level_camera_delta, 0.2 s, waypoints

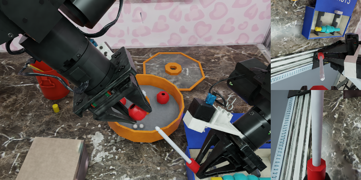R 123 397 203, -73 59 -35, -11 40 91, 15. L 3 282 242, 61 79 0, 77 -59 24, 26. Camera 543, 0 70 71, 100 0 0

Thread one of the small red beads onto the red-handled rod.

R500500500500500500485 L504498502499499498489
